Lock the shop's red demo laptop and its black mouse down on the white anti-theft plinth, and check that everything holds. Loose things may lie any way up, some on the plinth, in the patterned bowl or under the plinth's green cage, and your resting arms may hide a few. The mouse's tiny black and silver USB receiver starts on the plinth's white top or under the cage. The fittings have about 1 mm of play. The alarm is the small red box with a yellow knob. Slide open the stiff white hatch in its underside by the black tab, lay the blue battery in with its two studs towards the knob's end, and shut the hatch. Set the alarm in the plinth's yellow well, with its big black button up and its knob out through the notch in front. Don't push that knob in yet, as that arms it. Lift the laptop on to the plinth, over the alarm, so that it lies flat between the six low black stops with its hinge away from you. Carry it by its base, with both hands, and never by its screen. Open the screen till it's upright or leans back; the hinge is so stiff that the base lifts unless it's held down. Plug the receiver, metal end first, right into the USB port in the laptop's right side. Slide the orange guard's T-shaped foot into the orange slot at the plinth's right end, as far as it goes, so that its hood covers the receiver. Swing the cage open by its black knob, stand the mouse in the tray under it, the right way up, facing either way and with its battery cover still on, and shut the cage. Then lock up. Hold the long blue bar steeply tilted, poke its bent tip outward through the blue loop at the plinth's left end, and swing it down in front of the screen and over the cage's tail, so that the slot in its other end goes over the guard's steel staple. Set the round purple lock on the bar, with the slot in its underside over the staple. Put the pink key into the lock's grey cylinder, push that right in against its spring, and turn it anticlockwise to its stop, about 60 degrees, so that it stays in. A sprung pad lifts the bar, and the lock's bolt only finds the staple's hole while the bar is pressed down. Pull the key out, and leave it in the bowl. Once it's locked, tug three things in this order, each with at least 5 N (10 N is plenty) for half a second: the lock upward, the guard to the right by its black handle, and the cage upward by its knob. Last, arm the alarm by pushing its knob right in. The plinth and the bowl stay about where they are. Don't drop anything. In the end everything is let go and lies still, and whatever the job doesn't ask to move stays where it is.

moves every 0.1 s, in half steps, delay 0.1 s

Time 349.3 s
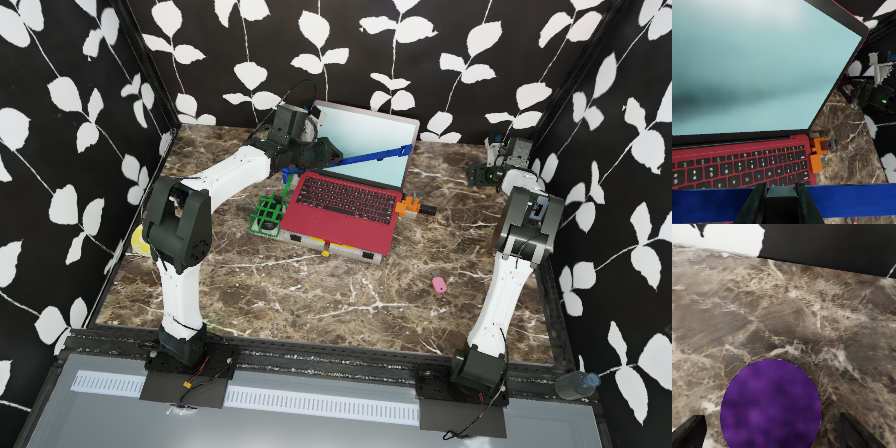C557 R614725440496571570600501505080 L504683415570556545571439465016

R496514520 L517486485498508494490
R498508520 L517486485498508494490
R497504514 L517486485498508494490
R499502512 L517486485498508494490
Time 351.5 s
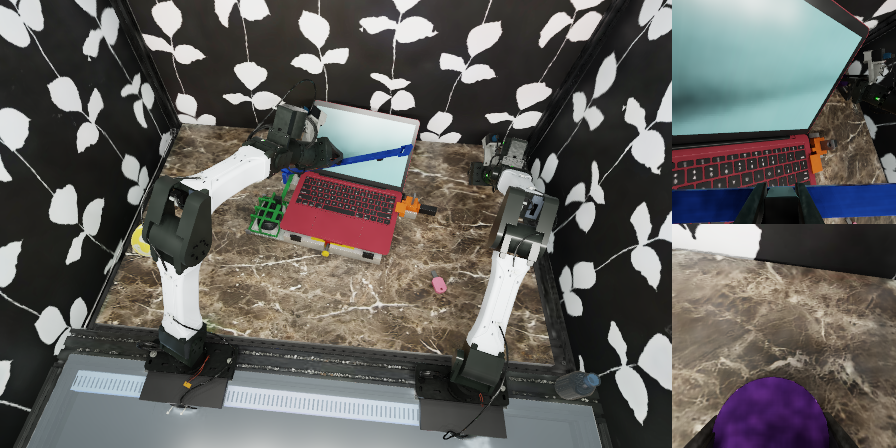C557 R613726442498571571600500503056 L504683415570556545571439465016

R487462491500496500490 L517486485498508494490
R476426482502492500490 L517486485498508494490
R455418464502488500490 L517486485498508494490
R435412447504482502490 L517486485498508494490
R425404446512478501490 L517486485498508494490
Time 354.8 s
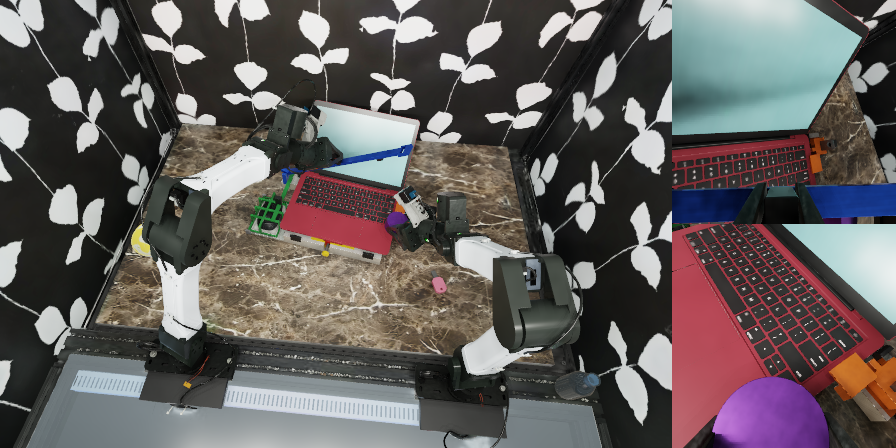C557 R540709381446560559575503566056 L504683415570556545571439465016

R475462486515490507490 L517486485498508494490
R475462484515490507490 L517486485498508494490
R475464486515490509490 L517486485498508494490
R479468486515490507490 L517486485498508494490
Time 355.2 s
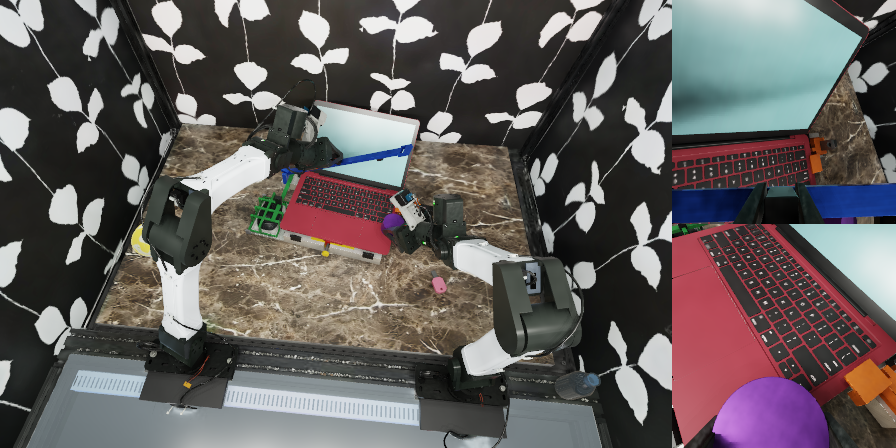C557 R538709379444559558573502568056 L504683415570556545571439465016

R481468490513492507490 L517486485498508494490
R485464493513492507490 L517486485498508494490
R488464495515494507490 L517486485498508494490
R490464497515494507490 L517486485498508494490
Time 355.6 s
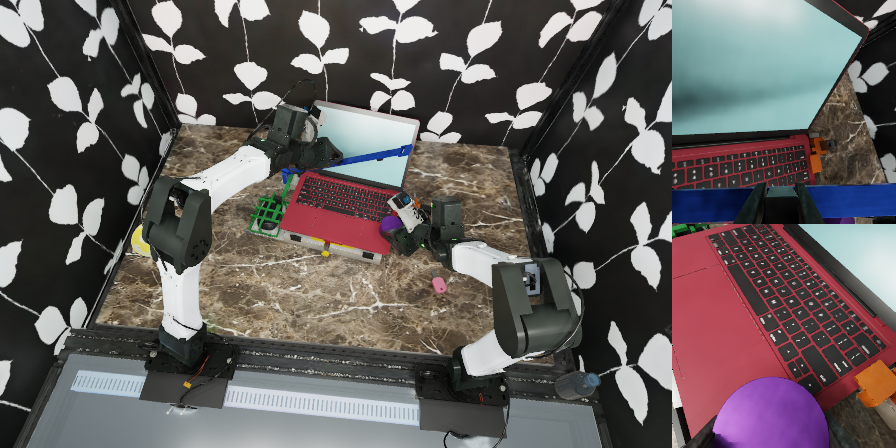C557 R537709378444559557572502569056 L504683415570556545571439465016

R490464497513494507490 L517486485498508494490
R490464497513494507490 L517486485498508494490
R490468497511494507490 L517486485498508494490
R492480497508496505490 L517486485498508494490
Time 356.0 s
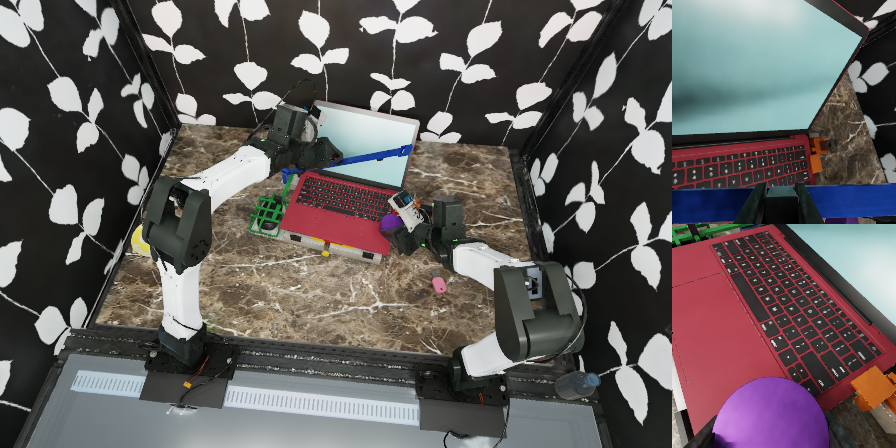C557 R536705378442556559571500570056 L504683415570556545571439465016

R494494497 L517486485498508494490
L517486485498508494490
L517486485498508494490
L517486485498508494490
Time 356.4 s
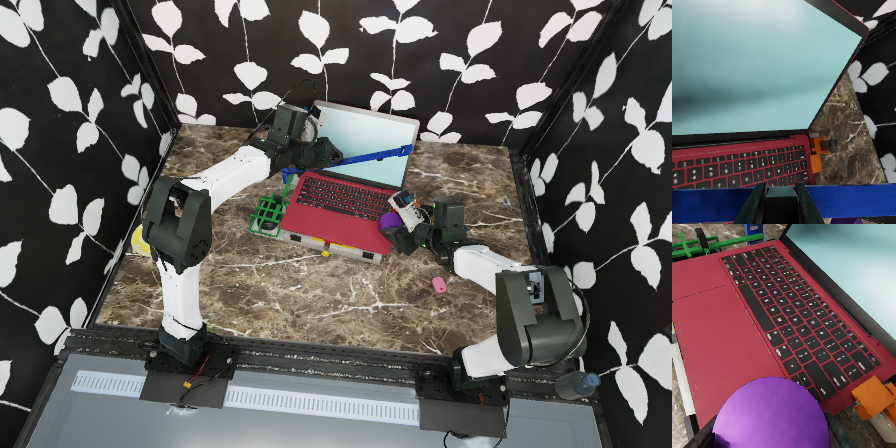C557 R536704378440554559570500571056 L504683415570556545571439465016

L517486485498508494490
L517486485498508494490
L513490489500506496490
L504496496500502498490
L500500500500500500490
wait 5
L503494508504494500490
L501490518506486500490
L502484530506480500490
L501480538506476500490
L481480560511468507490
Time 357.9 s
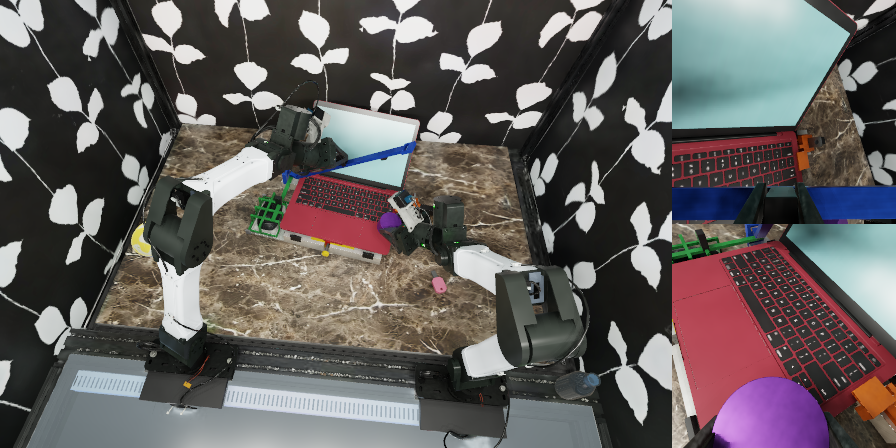C557 R535704378440554559571500571056 L512682409576554537565431468016

L450474600523456514490
L439474609528454518490
L437474608530454520490
L434476604532458521490
